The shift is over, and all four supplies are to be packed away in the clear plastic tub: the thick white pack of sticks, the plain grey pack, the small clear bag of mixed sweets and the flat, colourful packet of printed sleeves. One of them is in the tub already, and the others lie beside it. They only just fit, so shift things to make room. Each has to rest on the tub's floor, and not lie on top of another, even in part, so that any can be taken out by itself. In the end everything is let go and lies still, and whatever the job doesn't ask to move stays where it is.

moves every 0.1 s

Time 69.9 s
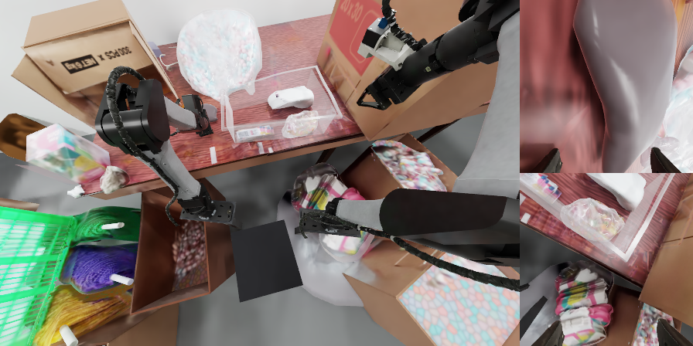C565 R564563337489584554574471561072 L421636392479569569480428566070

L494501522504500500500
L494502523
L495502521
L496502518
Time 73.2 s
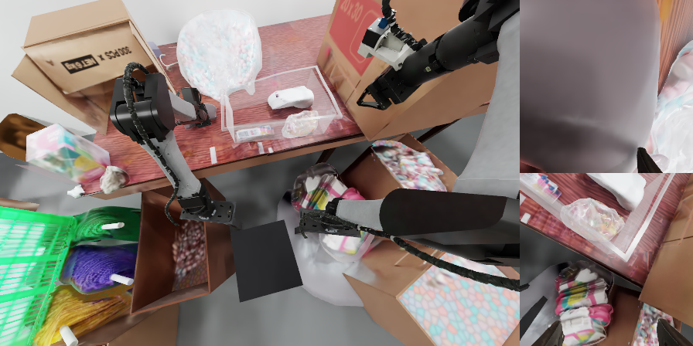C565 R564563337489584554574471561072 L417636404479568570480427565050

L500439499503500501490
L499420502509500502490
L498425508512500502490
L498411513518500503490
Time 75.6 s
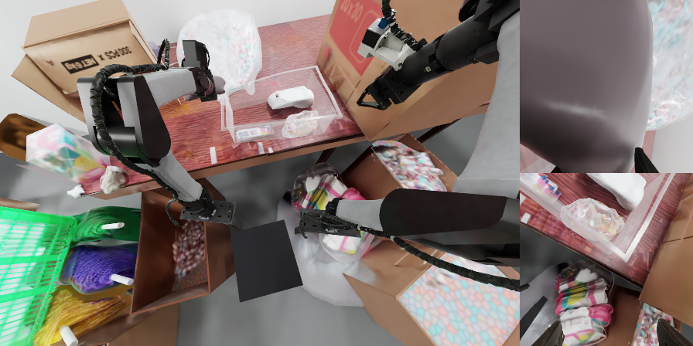C565 R564563337489584554574471561072 L441599403482563576492422562046

L525452510517497497490
L524455509517497497490
L528457508516497497490
L536461507516497496490
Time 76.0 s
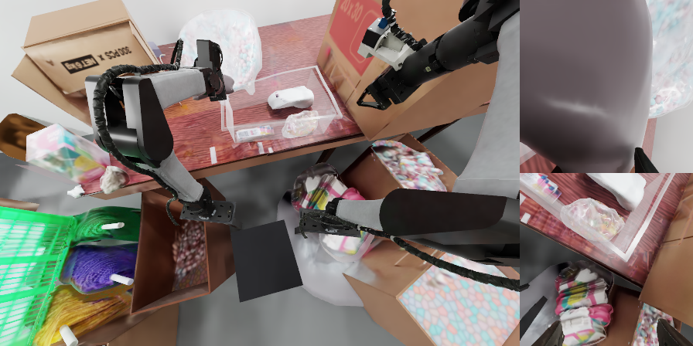C565 R564563337489584554574471561072 L450598403484561577494421561046

L529461507516498496490
L531463506515498495490
L530463505515497495490
L535465503515497495490
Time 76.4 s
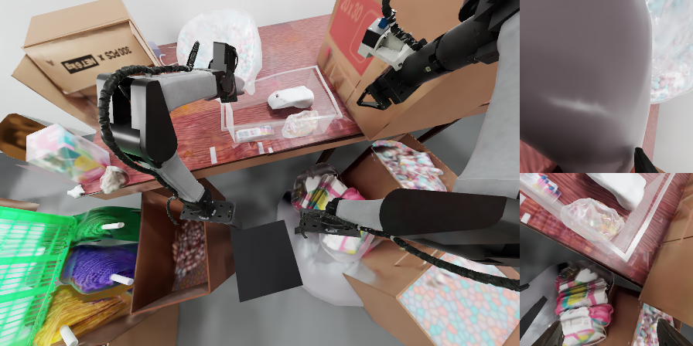C565 R564563337489584554574471561072 L462599401486561578497421561046

L528465505515497495490
L530465503515498494490
L530464501515497494490
L533465500515497494490
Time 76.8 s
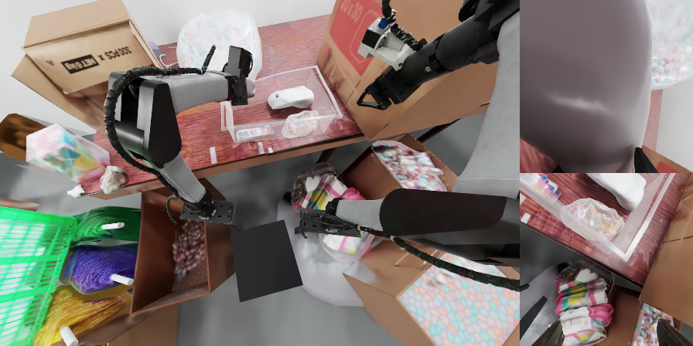C565 R564563337489584554574471561072 L473601398489560579499420561045

L527465502515496494490
L525466502515497494490
L519464503515496493490
L516463503515495493490
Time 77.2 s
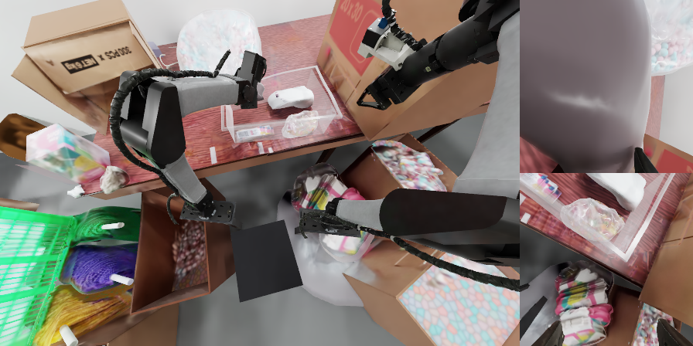C565 R564563337489584554574471561072 L481602395491560580502420560045

L514464504515495493490
L514465504514496493490
L512465505514496492490
L510465506514495492490
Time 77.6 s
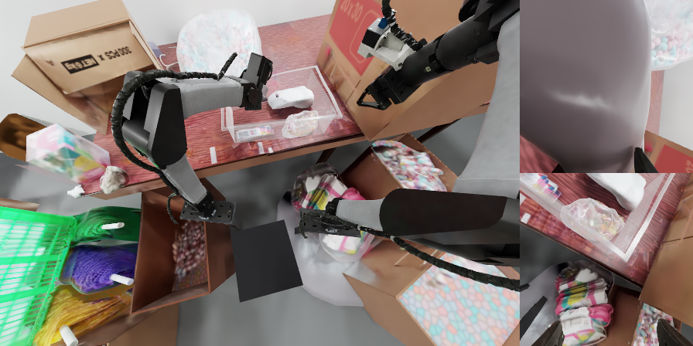C565 R564563337489584554574471561072 L485602393491559580503419559045

L509465507514495492490
L509466506513495493490
L510466506513496492490
L507465507513496492490
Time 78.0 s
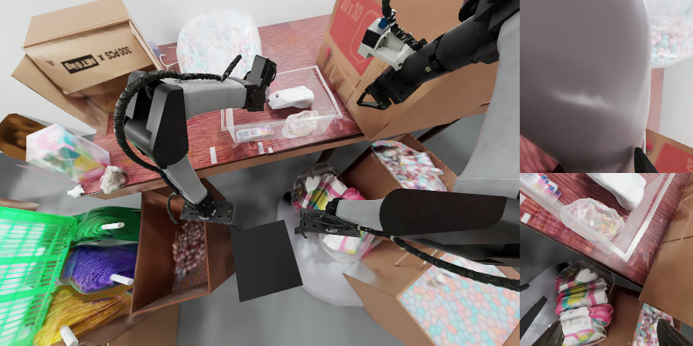C565 R564563337489584554574471561072 L488602392491558581503419559045

L505464508513496492490
L502464509513495492490
L502464510513495492490
L502464509513495492490
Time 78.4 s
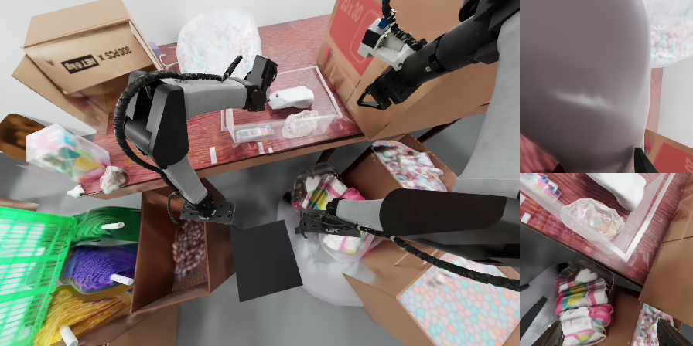C565 R564563337489584554574471561072 L488602392491557581502418558045

L503465509512496493490
L503468507511497494490
L502474505508499495490
L501482502505500497490
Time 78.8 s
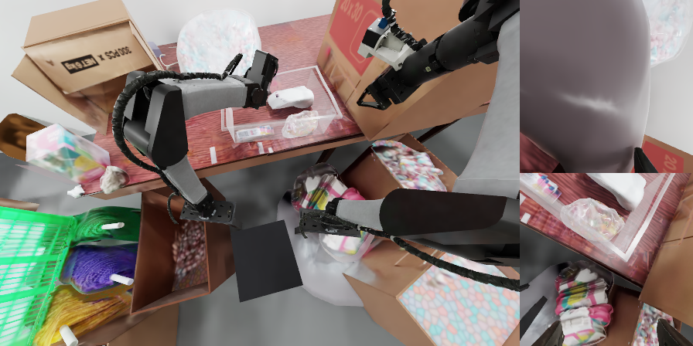C565 R564563337489584554574471561072 L489595394491551586496414551045

L500489500503500498490
L500495500
hold
L500503499
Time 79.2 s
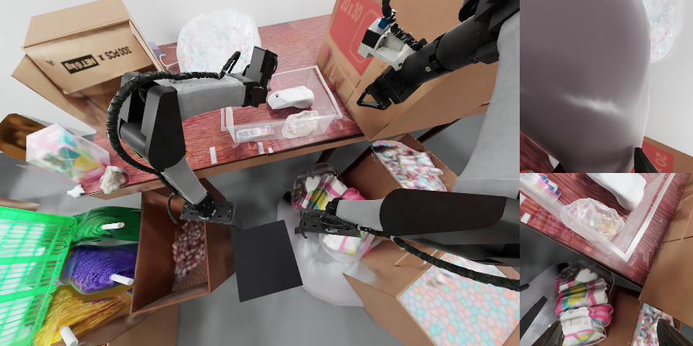C565 R564563337489584554574471561072 L489593394491548587495413548045

L500503499
L500503499
L500503499
L500503499
L500503499
L500503499
L500503499
L501503499
L501503499
L500503499
L500503499
L500503499
L500503499
L499512501492503501490
L498522503485506501490
L499531504479508501490
L498535508476509502490
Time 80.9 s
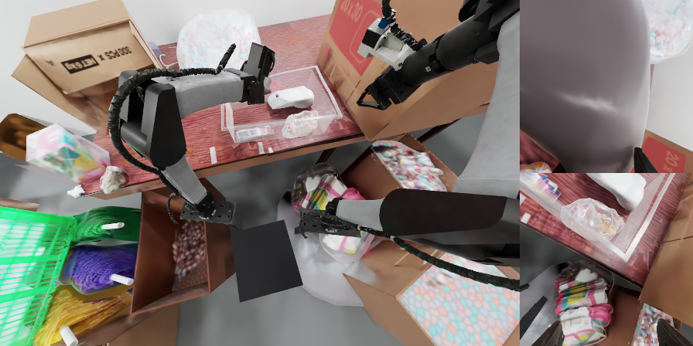C565 R564563337489584554574471561072 L488595395496557582496418557045

L499545506476508502490
L500553502477508503490
L501558499482504503490
L501558500487501502490
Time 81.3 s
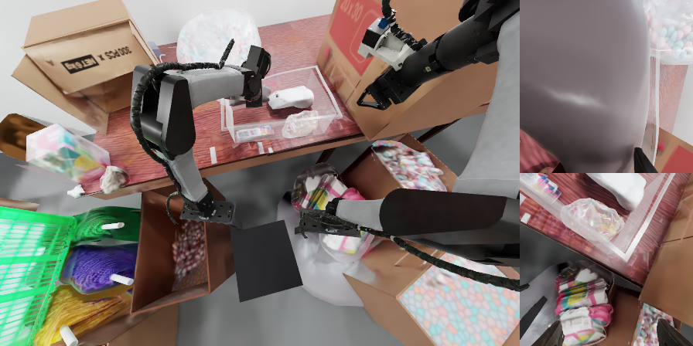C565 R564563337489584554574471561072 L488607396499571570501430571045

L501555502492498501490
L499552502495496501490
L498543503497496500490
L498536504498496500490
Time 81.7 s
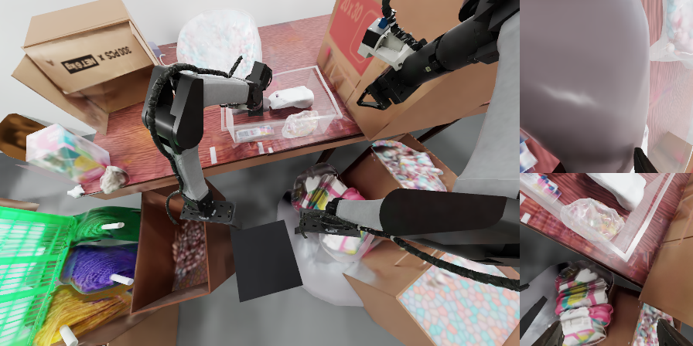C565 R564563337489584554574471561072 L488619396498575566500434575045

L498530506500497500490
L498525506
L496527504
L495528502498498501490
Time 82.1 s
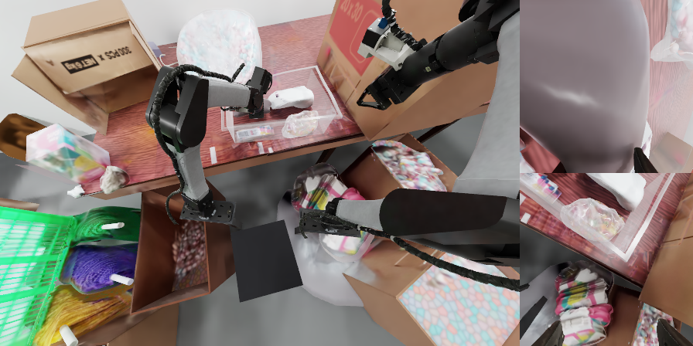C565 R564563337489584554574471561072 L488623397499574568499432574045

L495528502498498502490
L494526502497498502490
L495525500497498502490
L494524499497498502490
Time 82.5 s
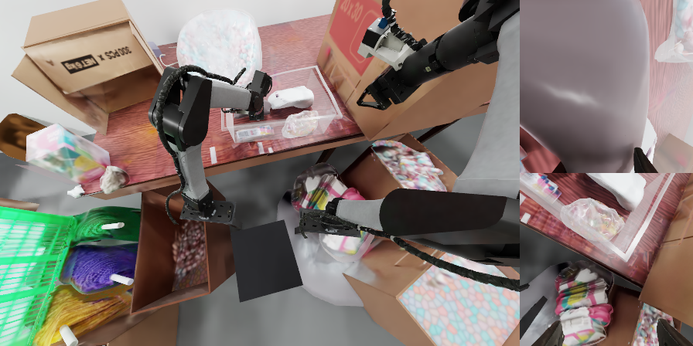C565 R564563337489584554574471561072 L488625397499573568499432573045

L495526497497498502490
L495527496497498502490
L495526497497498502490
L496523498497498502490
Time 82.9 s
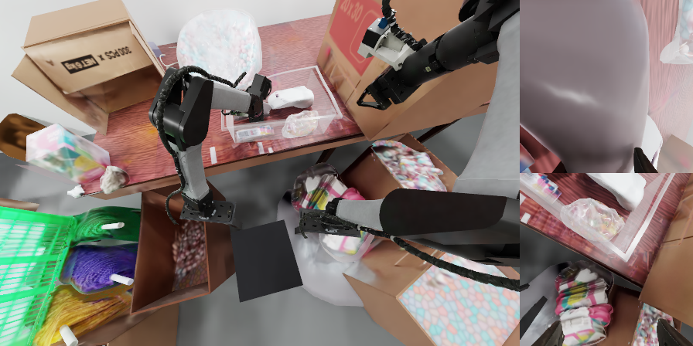C565 R564563337489584554574471561072 L488628396498574568499432574045

L496520499498498502490
L497518499498498502490
L496518498497498502490
L496518498497498502490
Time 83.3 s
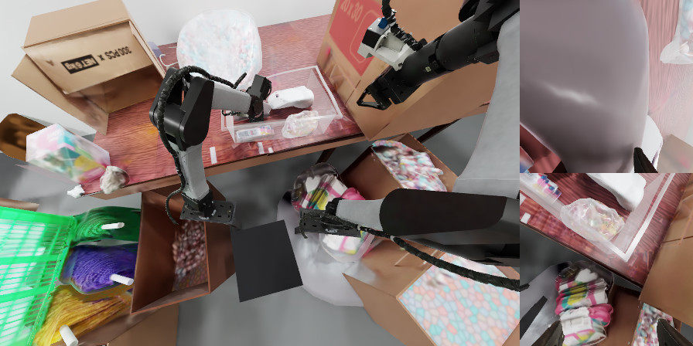C565 R564563337489584554574471561072 L488628396499573568499432573045

L495518498497498502490
L496516498497498502490
L496511498498498502490
L497506499
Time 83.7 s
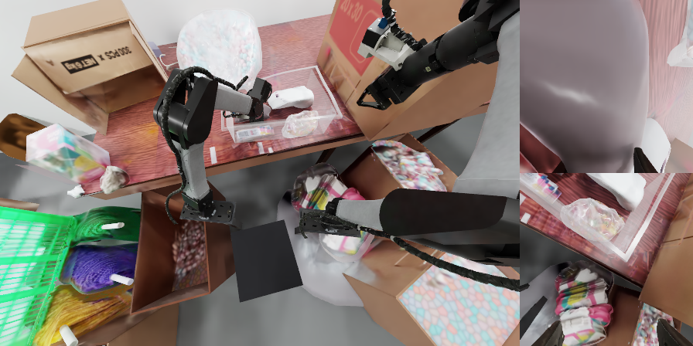C565 R564563337489584554574471561072 L488631396497574567499433574045

L497505498
L498505498
L498504497
L499504497
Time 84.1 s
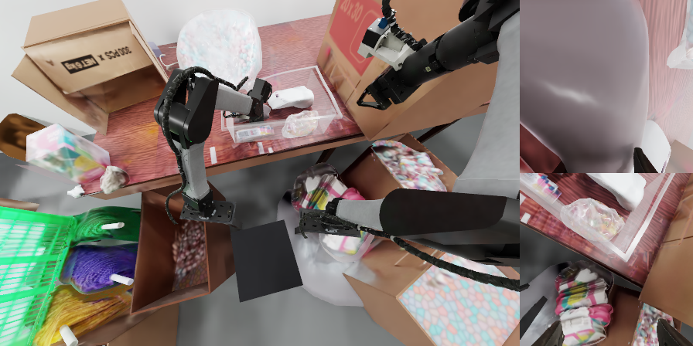C565 R564563337489584554574471561072 L487631396496574567499433574045

L499503497
L499503497
L499503497
L499503497
L499503497
L499503498
L499503498
L499503498
L499503498
L500503498
L500502498
L500502498
L500501500497500499514
L500501501495501499514
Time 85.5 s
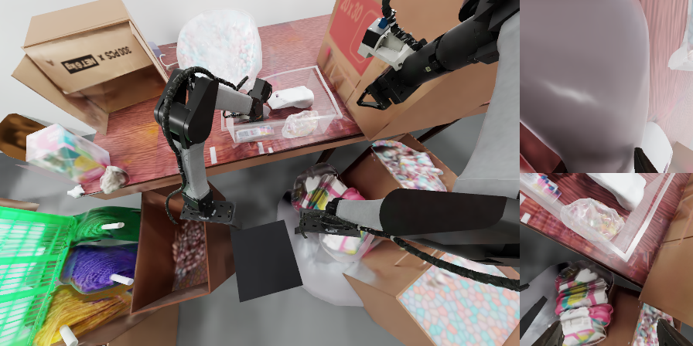C565 R564563337489584554574471561072 L487632396495575565499434576051

L501500503494501499512
L503494509496501497500
L504488512495501496500
L503490510492501495500
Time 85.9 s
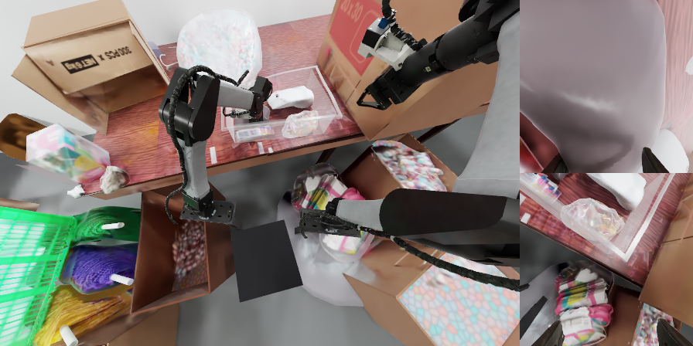C565 R564563337489584554574471561072 L486634396494581558500442582057

L503493508489501495500
L502495506487501495500
L503487501490501496500
L503480496492501496500
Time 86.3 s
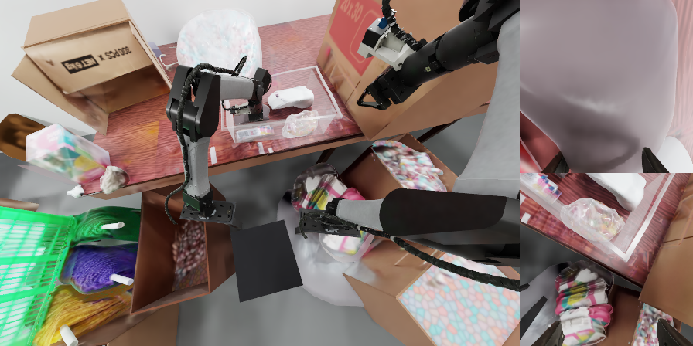C565 R564563337489584554574471561072 L486633397494588546498453588057

L504470492495502497500
L504462492497502496500
L504449492499505496500
L504436490501507496500
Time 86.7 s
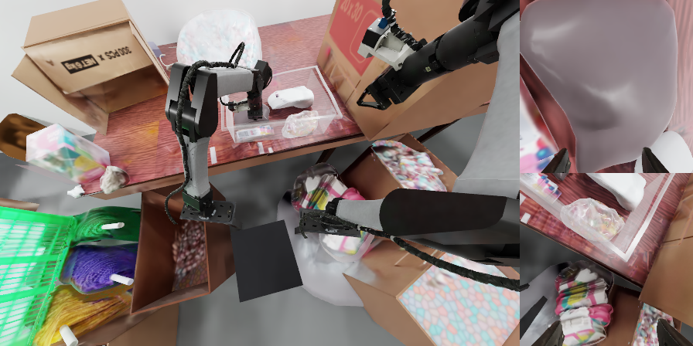C565 R564563337489584554574471561072 L486626394494591541499459591057

L495426491503511497500
L486424491503515499500
L469430488502519502500
L458437486502522505500
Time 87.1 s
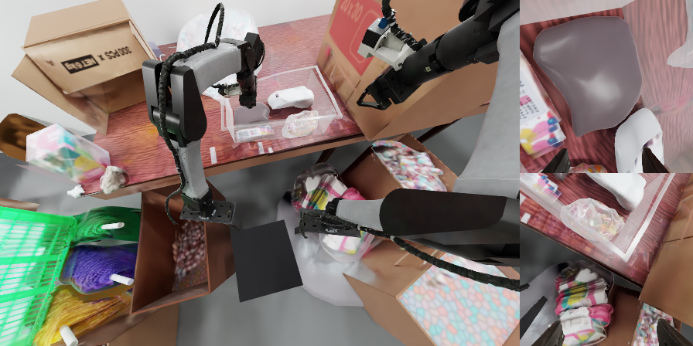C565 R564563337489584554574471561072 L480607392497591542508458590057

L452442480502526507500
L453443477503528508500
L455445472504530509500
L457449468504531510500
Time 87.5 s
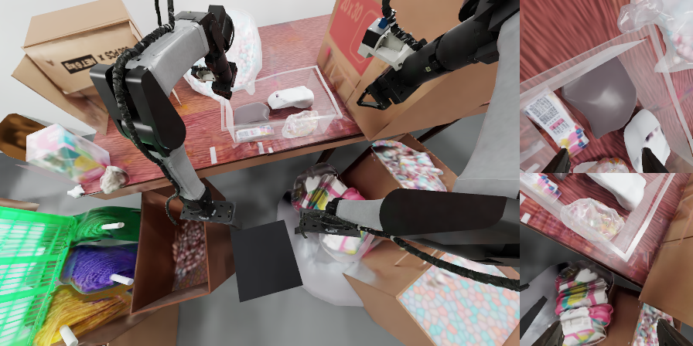C565 R564563337489584554574471561072 L462591387498590544529458586057

L459453463503532511500
L461456460503532512500
L469463461503530511500
L475468463504528510500
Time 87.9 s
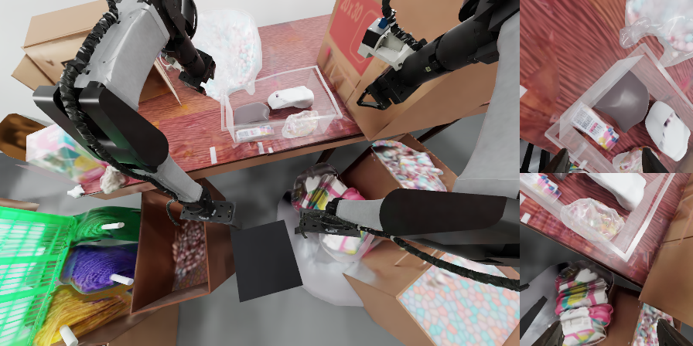C565 R564563337489584554574471561072 L447578376498589546553462576057

L481473467504526509500
L483475467504525509500
L485476468505524509500
L488477469505522508500
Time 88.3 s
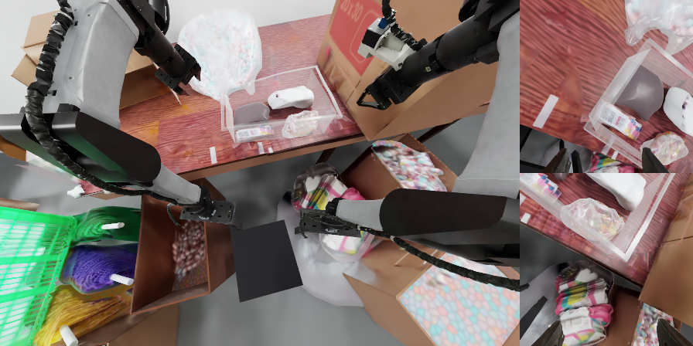C565 R564563337489584554574471561072 L439571366499589546569467565057

L494482477505518506500
L497485482505516505500
L499487485505515504500
L498487486505513503500
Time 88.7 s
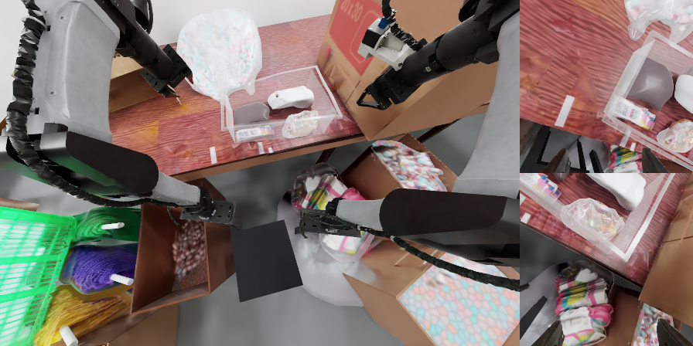C565 R564563337489584554574471561072 L436568359499588547578471556057

L499486487506512503500
L500487489506511502500
L501488491506510502500
L501489493506509502500
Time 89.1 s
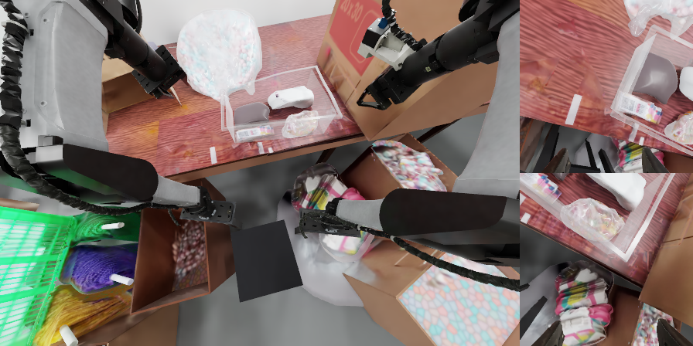C565 R564563337489584554574471561072 L434567356499588547582474551057

L501489494506508501500
L501489494506508501500
L502489495506507501500
L504490498506507500500
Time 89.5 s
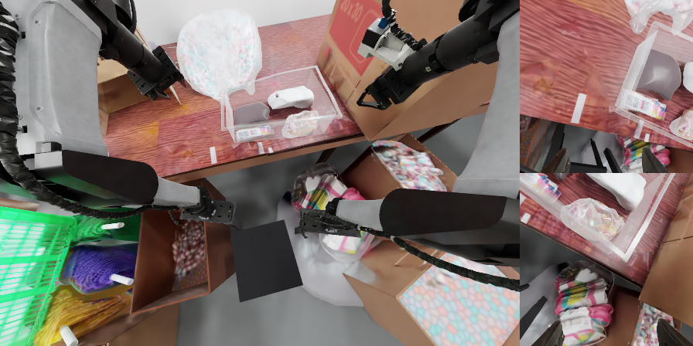C565 R564563337489584554574471561072 L433566353499588547584475548057

L504490500507506500500
L504491501507505499500
L504491502507504499500
L504491502507504499500
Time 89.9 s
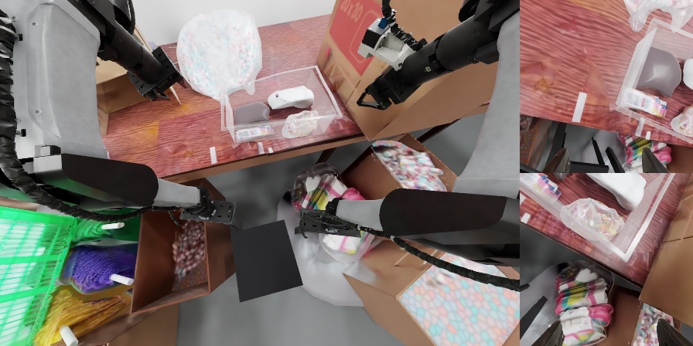C565 R564563337489584554574471561072 L433565352500588547585475546057

L503491504506503499500
L502493505505502499500
L501496505503501500500
L501498504
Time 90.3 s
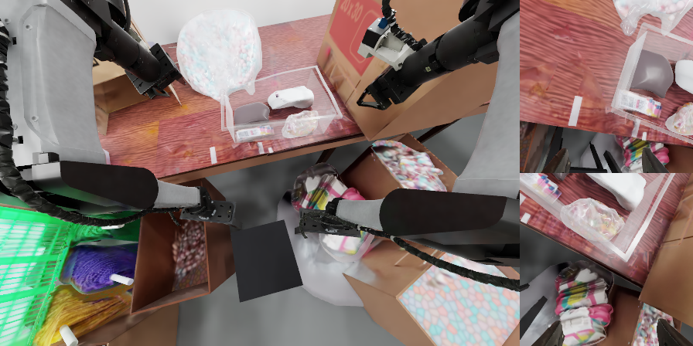C565 R564563337489584554574471561072 L434564353502586551586472543057

L500499502
hold
hold
hold
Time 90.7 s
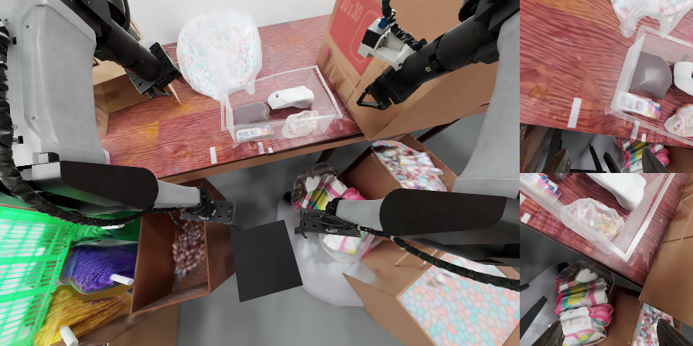C565 R564563337489584554574471561072 L434563354502585552586472543057

hold
hold
hold
hold
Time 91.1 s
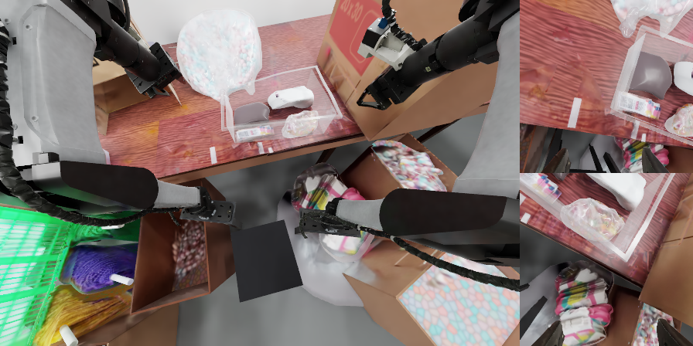C565 R564563337489584554574471561072 L434563354502585552586472543057

hold
hold
hold
hold
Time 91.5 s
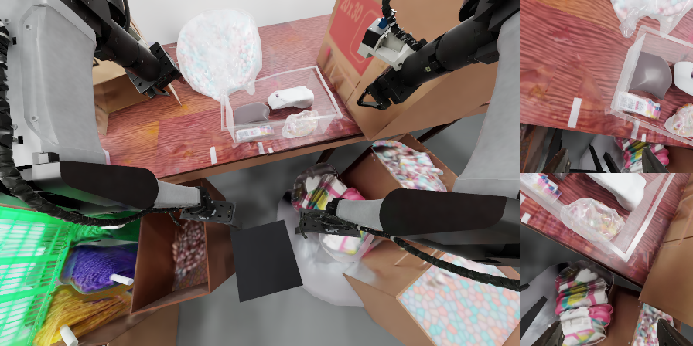C565 R564563337489584554574471561072 L434563354502585552586472543057

hold
hold
hold
hold
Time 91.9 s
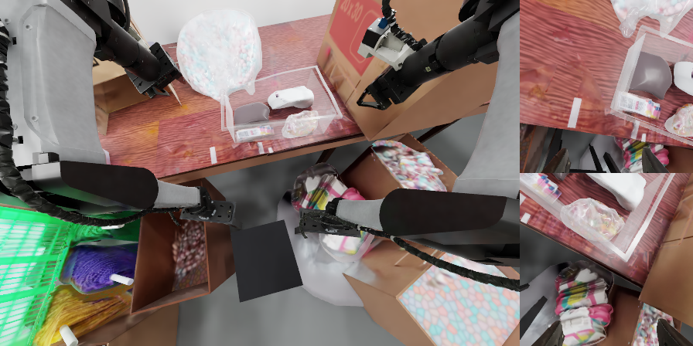C565 R564563337489584554574471561072 L434563354502585552586472543057

done
